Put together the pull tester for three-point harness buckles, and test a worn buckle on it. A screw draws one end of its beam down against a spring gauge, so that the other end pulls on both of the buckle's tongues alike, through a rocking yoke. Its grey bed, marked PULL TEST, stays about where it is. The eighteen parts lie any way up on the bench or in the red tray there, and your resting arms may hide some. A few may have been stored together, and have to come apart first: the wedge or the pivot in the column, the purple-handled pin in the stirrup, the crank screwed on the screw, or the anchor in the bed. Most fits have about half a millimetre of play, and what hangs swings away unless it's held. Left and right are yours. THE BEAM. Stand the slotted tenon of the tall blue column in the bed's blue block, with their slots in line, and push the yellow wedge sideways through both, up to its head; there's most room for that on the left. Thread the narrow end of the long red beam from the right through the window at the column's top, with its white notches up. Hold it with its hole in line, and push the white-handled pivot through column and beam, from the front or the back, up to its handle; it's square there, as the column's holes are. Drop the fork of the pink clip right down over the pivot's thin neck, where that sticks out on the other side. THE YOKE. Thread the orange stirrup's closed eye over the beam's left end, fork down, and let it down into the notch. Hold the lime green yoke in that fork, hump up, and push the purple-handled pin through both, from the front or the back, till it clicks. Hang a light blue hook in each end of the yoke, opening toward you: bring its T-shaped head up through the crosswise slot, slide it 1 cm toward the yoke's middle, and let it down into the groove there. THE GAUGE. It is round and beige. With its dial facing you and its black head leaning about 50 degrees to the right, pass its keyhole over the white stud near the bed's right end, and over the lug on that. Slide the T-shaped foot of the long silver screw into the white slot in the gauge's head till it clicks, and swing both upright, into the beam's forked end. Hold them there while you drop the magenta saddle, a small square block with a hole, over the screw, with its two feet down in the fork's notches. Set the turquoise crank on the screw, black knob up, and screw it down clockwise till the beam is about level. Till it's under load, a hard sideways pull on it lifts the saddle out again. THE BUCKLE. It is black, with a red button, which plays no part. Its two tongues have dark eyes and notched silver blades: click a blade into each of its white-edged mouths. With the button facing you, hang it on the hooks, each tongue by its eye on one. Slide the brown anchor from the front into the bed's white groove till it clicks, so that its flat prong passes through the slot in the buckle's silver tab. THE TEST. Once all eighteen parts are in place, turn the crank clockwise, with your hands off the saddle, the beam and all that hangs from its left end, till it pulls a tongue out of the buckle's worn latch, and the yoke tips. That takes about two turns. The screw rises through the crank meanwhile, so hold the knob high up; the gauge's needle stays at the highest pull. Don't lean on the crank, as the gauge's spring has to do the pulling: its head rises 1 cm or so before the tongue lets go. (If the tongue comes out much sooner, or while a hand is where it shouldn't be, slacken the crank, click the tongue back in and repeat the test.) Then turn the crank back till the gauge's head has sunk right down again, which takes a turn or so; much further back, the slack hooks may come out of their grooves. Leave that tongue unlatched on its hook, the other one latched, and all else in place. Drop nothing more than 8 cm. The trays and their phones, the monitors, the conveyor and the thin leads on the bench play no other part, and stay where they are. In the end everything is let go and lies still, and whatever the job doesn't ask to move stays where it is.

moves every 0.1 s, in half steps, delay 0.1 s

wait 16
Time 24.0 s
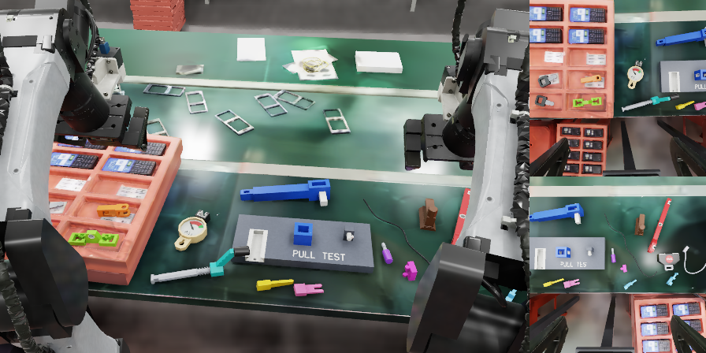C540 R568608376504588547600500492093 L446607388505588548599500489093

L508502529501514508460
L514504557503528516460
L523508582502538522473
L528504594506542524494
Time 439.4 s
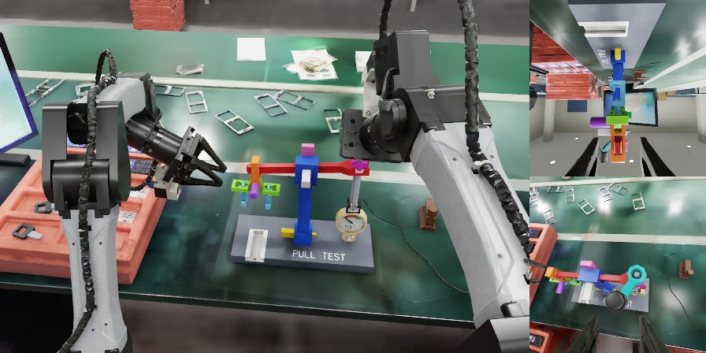C540 R539607389491567573600508506038 L485642410585551489512501599038

R502484502503496484500
R504486498503500490500
R506484496502504494500
R506484496502504496500
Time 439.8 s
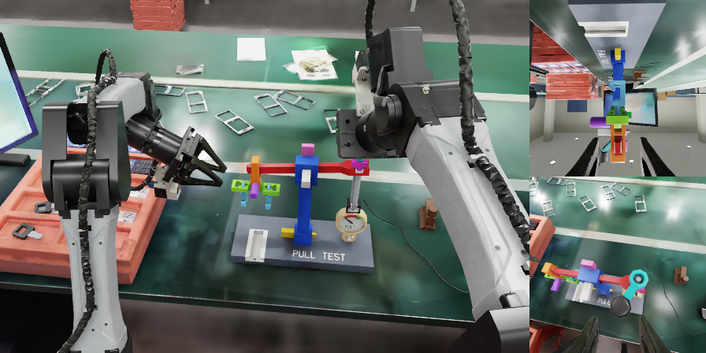C540 R538607390491568573599503510038 L485642410585551489512501599038

R506486496502504496500
R506488496502506496500
R506490496502504496500
R504492496
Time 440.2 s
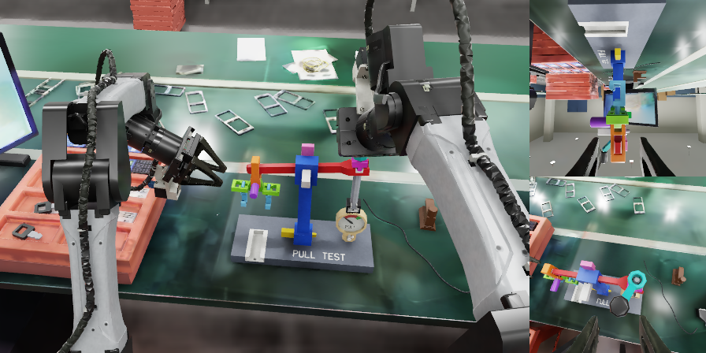C540 R539605390493567574600501509038 L485642410585551489512501599038

R504496496
R502496498
hold
hold
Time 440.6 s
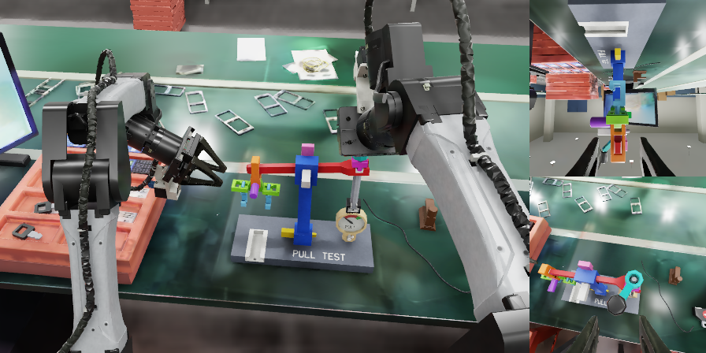C540 R539605390494568574600500508038 L485642410585551489512501599038

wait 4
R497506508
R497512516
R495518522
R494522524
R496526526
R498528528500500502500
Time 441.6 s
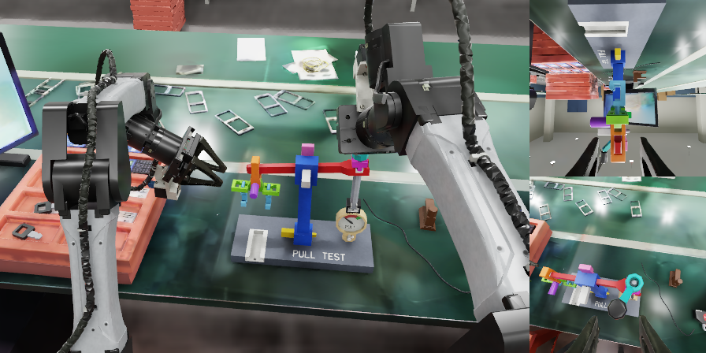C540 R539605391494566575600500508038 L485642410585551489512501599038

R498524526
R498528524
R501530522496502500500
R501530518
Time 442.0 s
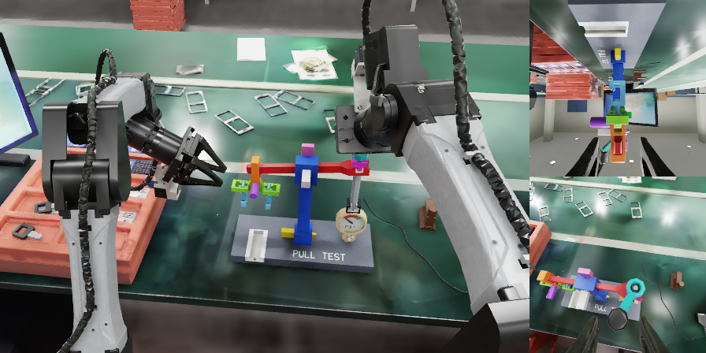C540 R539607393494566575600500508038 L485642410585551489512501599038

R501526516
R501522512
R503520510
R501520510
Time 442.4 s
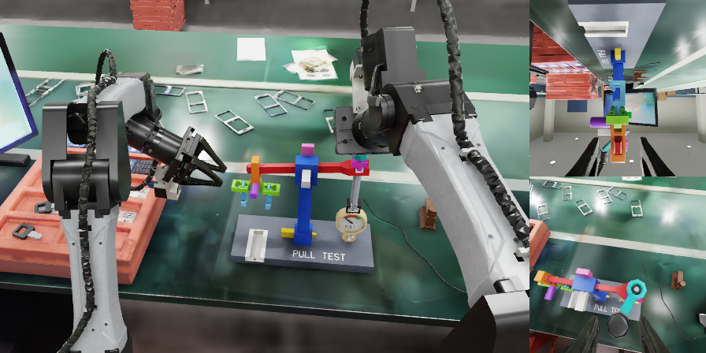C540 R539607394494566575600500508038 L485642410585551489512501599038

R501520510
R501518508
R502512506
R504504504
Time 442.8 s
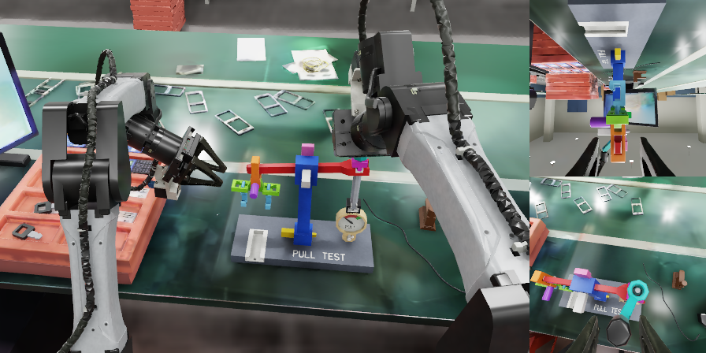C540 R538610395494567574600500508038 L485642410585551489512501599038

hold
hold
hold
R500500500500500500462
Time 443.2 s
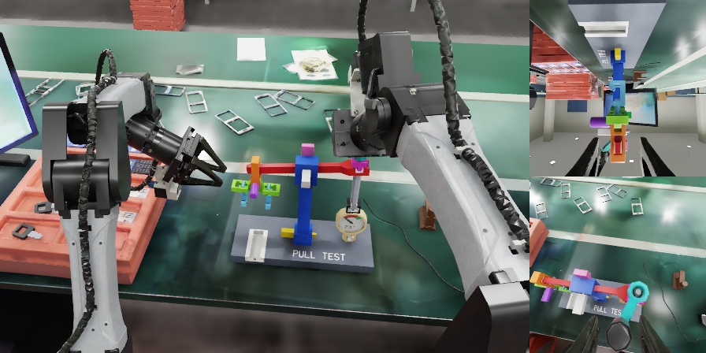C540 R538610395494567574600500508038 L485642410585551489512501599038

R500500500500500500462
R500500500500500500483
R500502498500500500483
R500502498500500500483
hold
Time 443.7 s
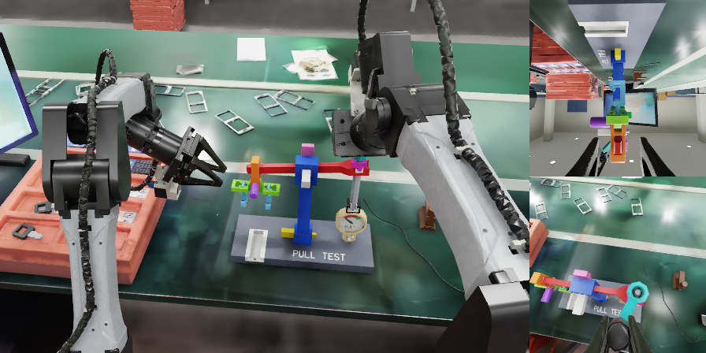C540 R538609395494567574600500508018 L485642410585551489512501599038

hold
hold
hold
hold
R500502496
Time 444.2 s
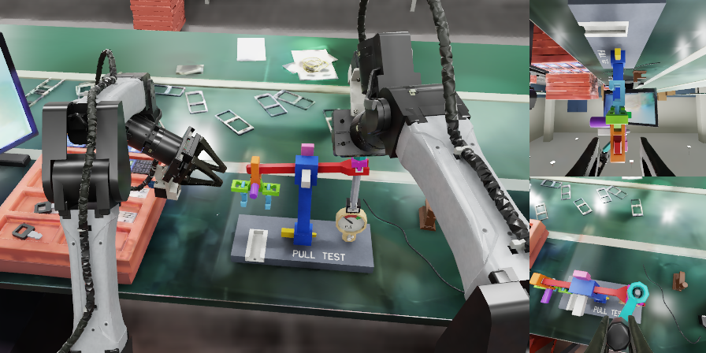C540 R538609395494566575600501507018 L485642410585551489512501599038

R500502496
R500502496
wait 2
R497490508502502506490
R493476520503502510490
R480478535503500508490
R467478550504496506490
R470482558504494504490
R474484560504494502490
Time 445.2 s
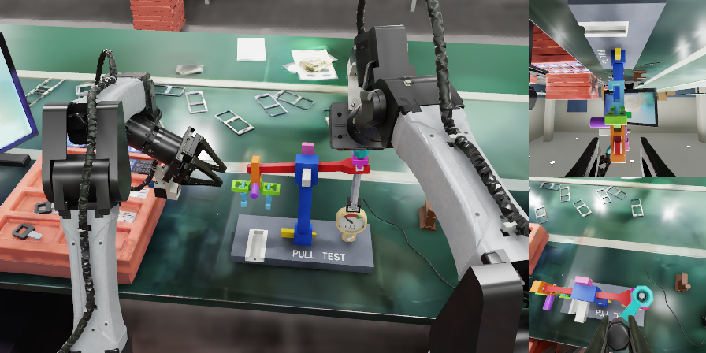C540 R536609400493568573600502507018 L485642410585551489512501599038

R488486565506494502490
R497490572506496500490
R511494569506496500490
R522496560504496498490
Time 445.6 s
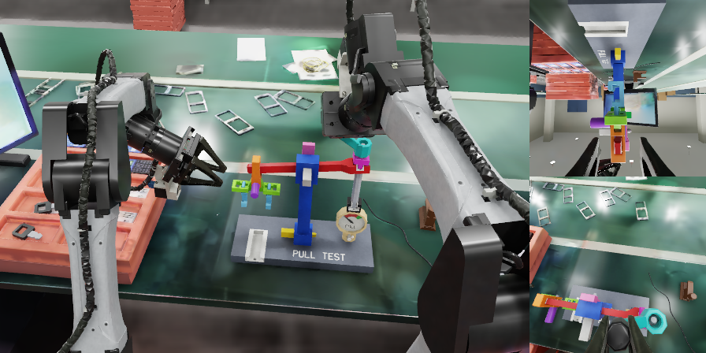C540 R535609407492568573600503508018 L485642410585551489512501599038

R533500552502496498490
R535504540498494498490
R546508531
R545510521496494500490
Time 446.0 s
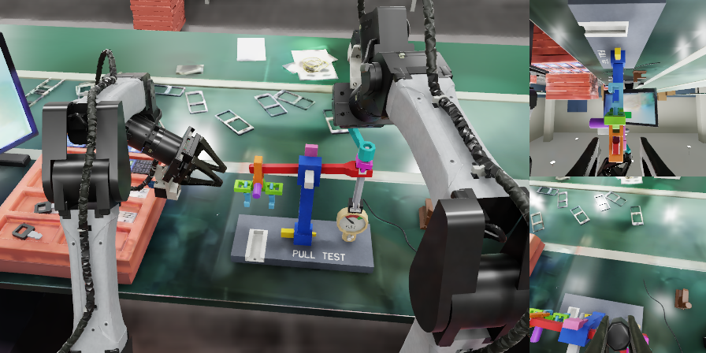C540 R543609414494568573600502506018 L485642410585551489512501599038

R538512507496492502490
R534516498494490502490
R531518484494490502490
R526518478494490502490
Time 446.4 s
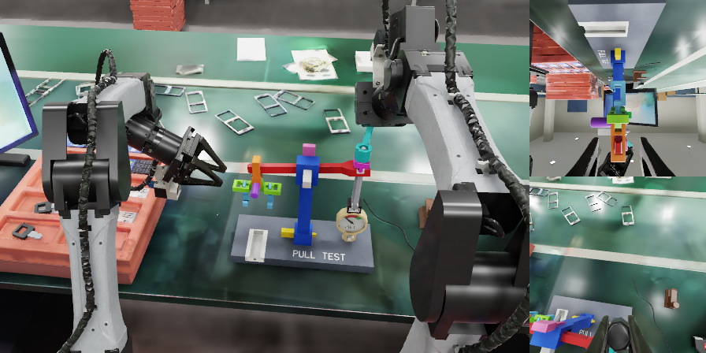C540 R552610413494568573600503506018 L485642410585551489512501599038

R516518477492492501490
R510518475492492499490
R506516474494494500490
R506516472494494500490
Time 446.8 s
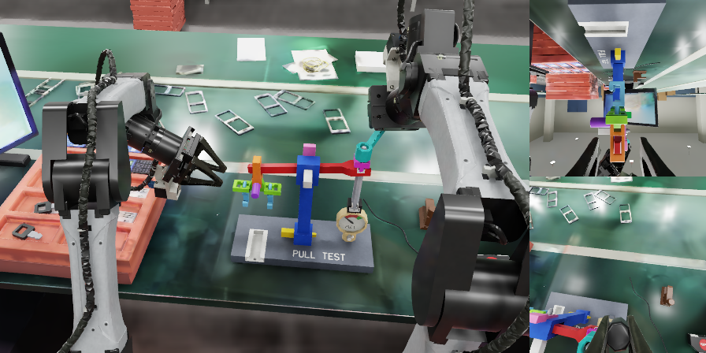C540 R554610410493568573600503506018 L485642410585551489512501599038

R506514474494496500490
R505514480494496500490
R503512480494496500490
R503510478494496500490
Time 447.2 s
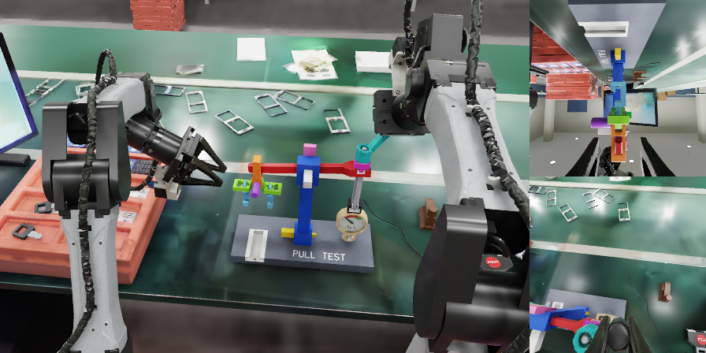C540 R556610408494568573600503506018 L485642410585551489512501599038

R504510476494496500490
R501508482496496500490
R499508488496496500490
R499508492496494500490
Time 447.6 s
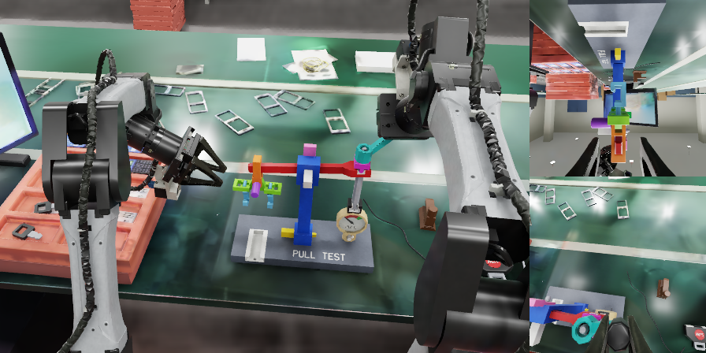C540 R556610406494568573600504505018 L485642410585551489512501599038

R498508494496494500490
R498506494496496500490
R496506494
R496506494
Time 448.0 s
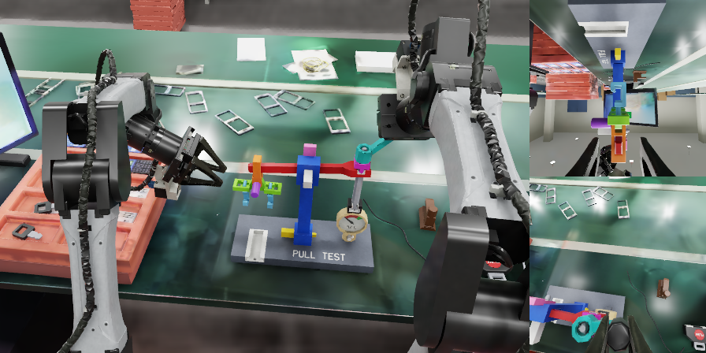C540 R556610406493568573600503506018 L485642410585551489512501599038

R498506494
R498506496
R498506496
R498506496
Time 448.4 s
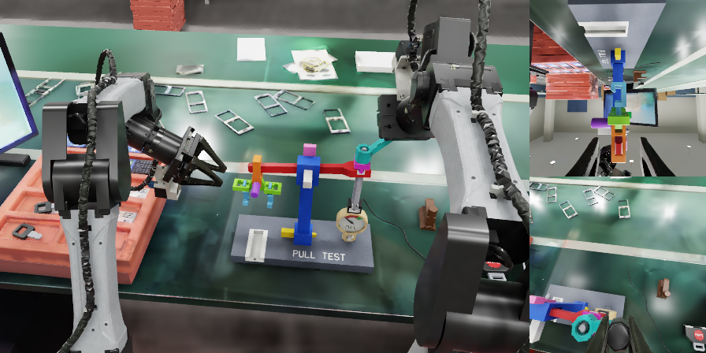C540 R556610406493568573600503507018 L485642410585551489512501599038

R498506496
R498506496
R498506498
R498506498
R498506498
R500504498
hold
R500504498
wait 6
R498488500506498500490
R498470500512498501490
R493472483512500501490
R488476469512500501490
R481478459512502503490
R477476456512504503490
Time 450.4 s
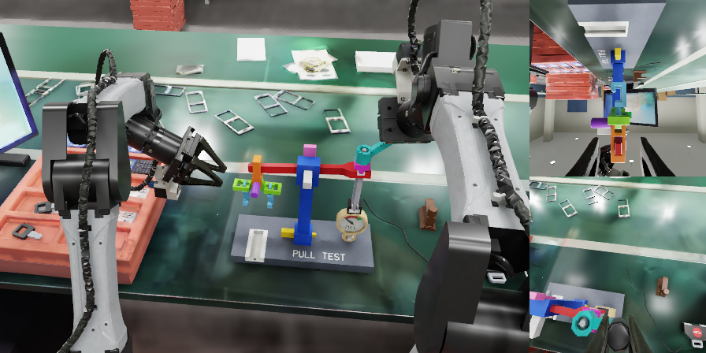C540 R556611401493569572600503506018 L485642410585551489512501599038

R468474474514504503490
R457472481514506505490
R454468497518506503490
R450466505518504505490
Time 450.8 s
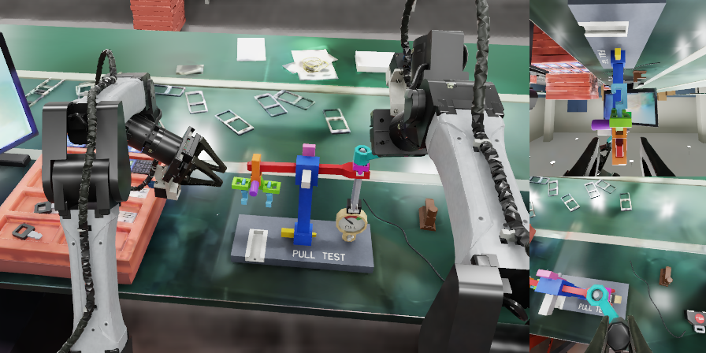C540 R551611395496569572600501504018 L485642410585551489512501599038

R441464514520502507490
R442462524520500507490
R449460539522502507490
R449460549522500507490
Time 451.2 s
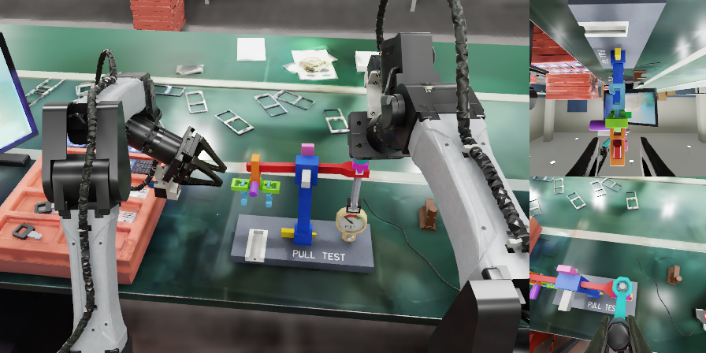C540 R541611395494569572600502507018 L485642410585551489512501599038

R458460561522500505490
R459462567520498505490
R469464574520498507490
R481466573518500505490
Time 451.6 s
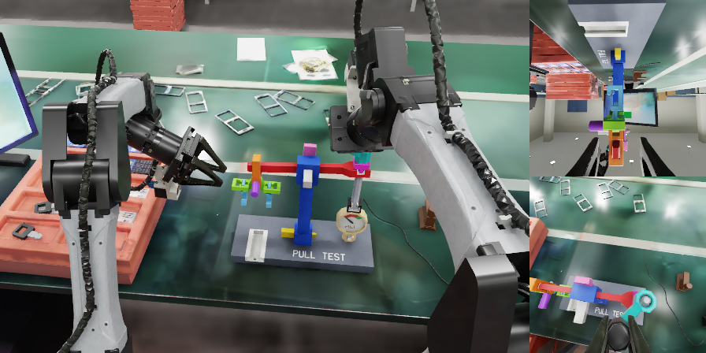C540 R537611400494570571600501508018 L485642410585551489512501599038

R489470575518498505490
R499472576518498503490
R511478569516498503490
R521482568514498503490
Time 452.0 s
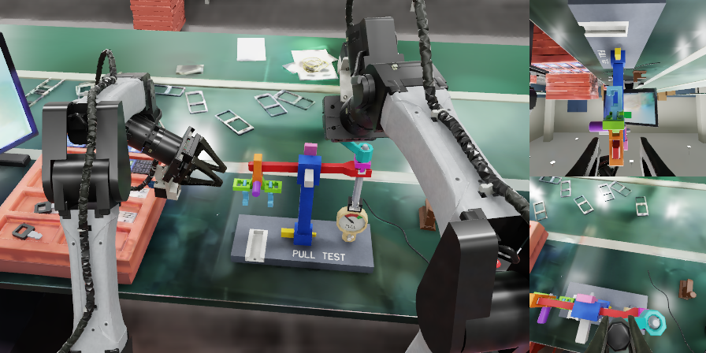C540 R537611408492570571600502509018 L485642410585551489512501599038

R534486558512498501490
R539490547510498501490
R546494535508498501490
R545498523506496500490
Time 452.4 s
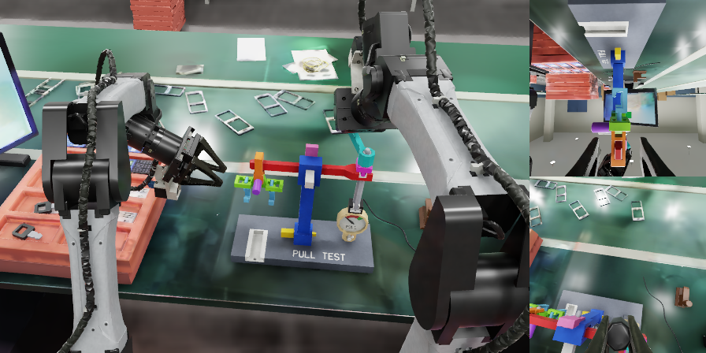C540 R543612413492569572600502508018 L485642410585551489512501599038

R545502511504496500490
R544506501
R547510489500500498490
R552512477
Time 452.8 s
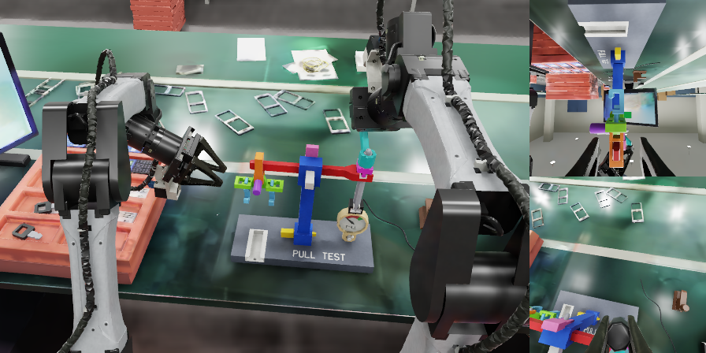C540 R549612413490569572599504510018 L485642410585551489512501599038

R534510478
R520510473
R518510471496500498490
R512508475
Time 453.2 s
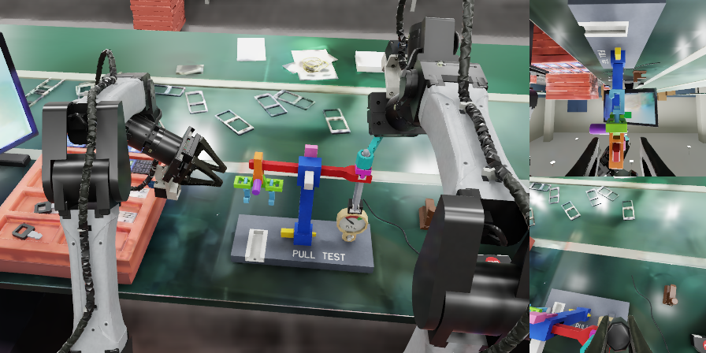C540 R554613410492568572600504508018 L485642410585551489512501599038

R510508477
R508508474
R506506472498500500490
R502506472
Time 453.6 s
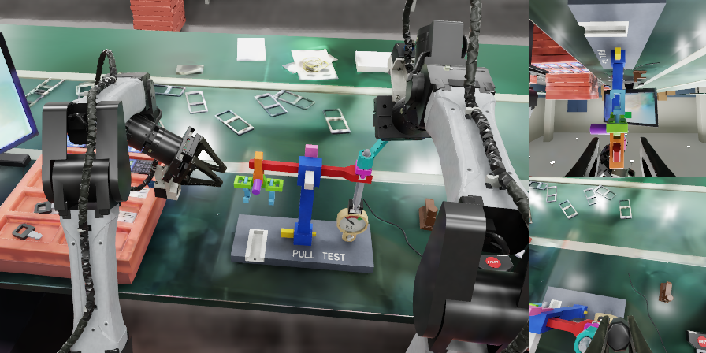C540 R556613407492569572600503507018 L485642410585551489512501599038

R501504480
R503502488
R501502490
R499502492
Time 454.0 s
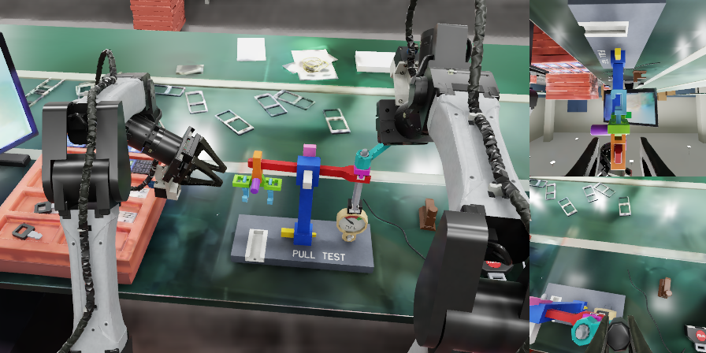C540 R556613406493569572600503507018 L485642410585551489512501599038

R499502492
R499502492
R499502492
R498502494
R498502496
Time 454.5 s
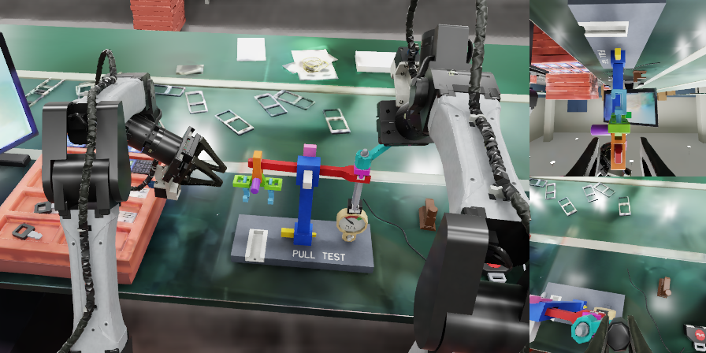C540 R556613405493569572600503507018 L485642410585551489512501599038

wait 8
R503480510508500499490
R507460519518502497490
R507468515514502497490
R505476510510502499490
R503482508506500498490
R504486504504500498490
R502492502502500500490
R502496502500500500490
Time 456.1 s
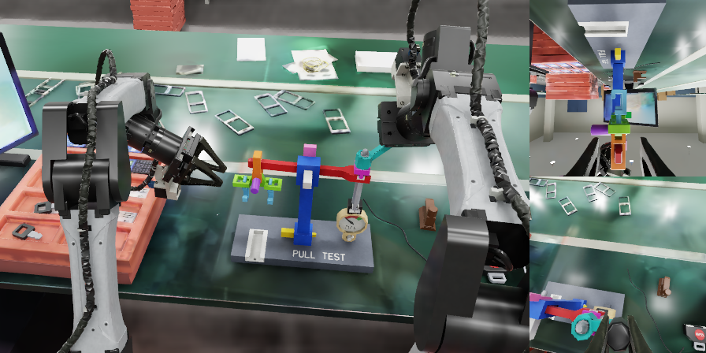C540 R556613405492569572600503508018 L485642410585551489512501599038

R502498500
R502498502500502500519
R502498502500502500519
R502496502500502500517
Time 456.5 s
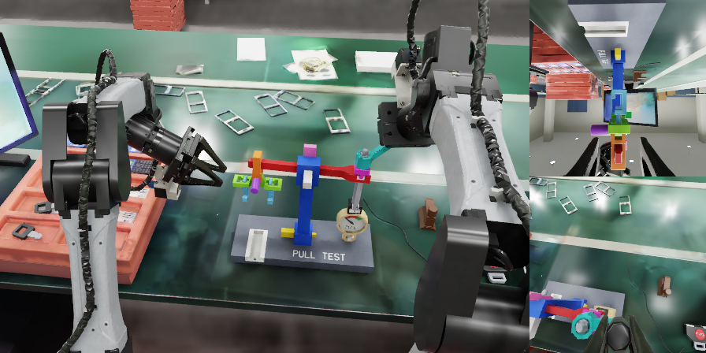C540 R556616402491573568600505508035 L485642410585551489512501599038

R507474519512502497500
R510462531520502495500
R510460533520502495500
R510460533520502495500
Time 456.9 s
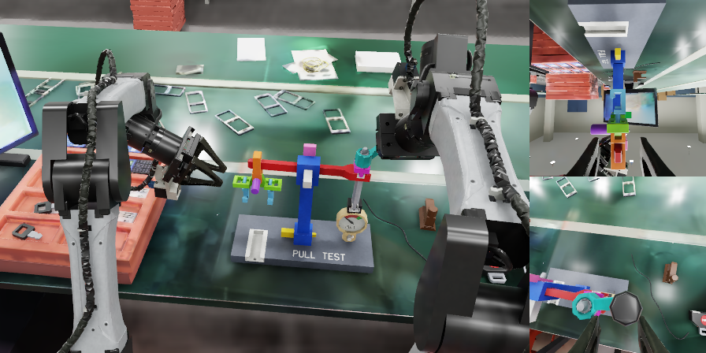C540 R555617401490575566599506508036 L485642410585551489512501599038

R508462531518502495500
R508468525516502495500
R507476517512502497500
R505488508506502496500
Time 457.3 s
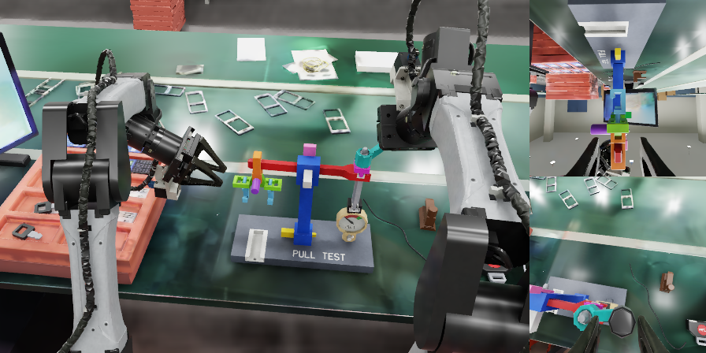C540 R556614404491570570600504508036 L485642410585551489512501599038

R504494502
hold
hold
hold
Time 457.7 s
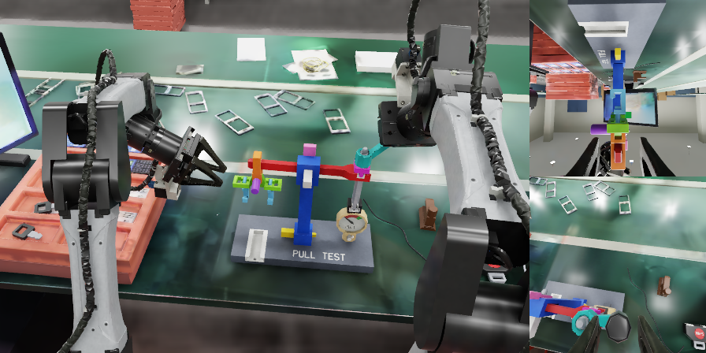C540 R557613405493569572600503508036 L485642410585551489512501599038

hold
hold
R499492488 L486496495514508505480
R501482478 L473492490527516510480
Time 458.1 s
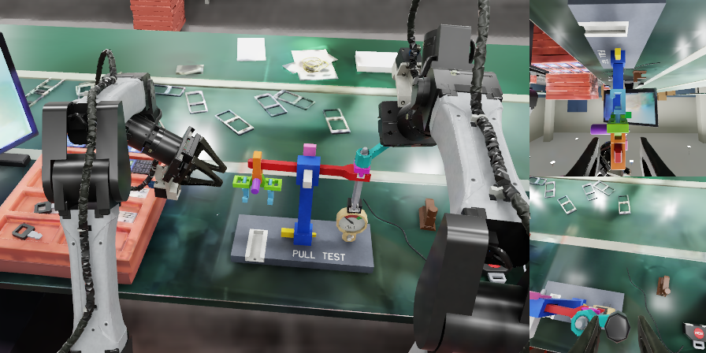C540 R557613405493569572600503507036 L485642410585551489512500599030

R503466460 L459488487539522515488
R504454444 L445482486547524517500
R489468449505486508519 L435474490553524520500
R475490460509472515519 L430468493557526520500
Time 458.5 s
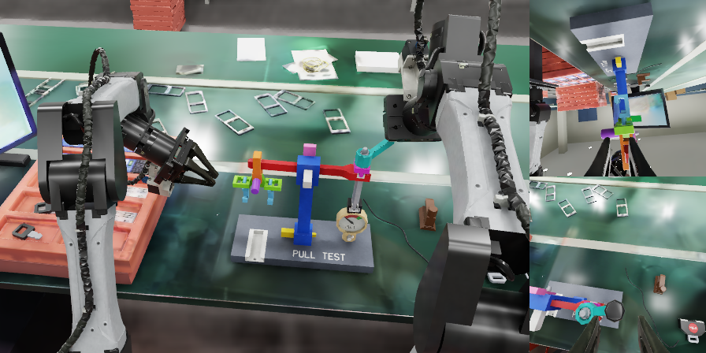C540 R558606401494567574600502506044 L479643409581557491522484596018

R476522474515462515510 L428470497557526522500
R483544489519456513500 L426476499557526524500
R506554494520464507500 L432484497551524523500
R522552496522474501500 L438486500545524523500
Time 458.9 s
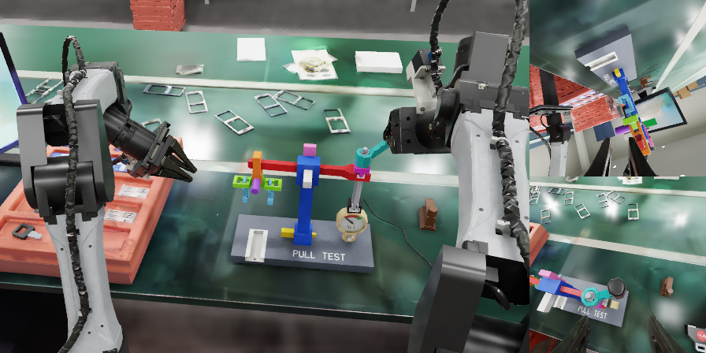C540 R560612397480563575598509518054 L468641409576565498533464587018

R532550494522480498500 L444488500541522523500
R518532495520484497500 L458488501533518518500
R522532496518486495500 L456490501531516518500
R526538496516488495500 L450490505533518518500
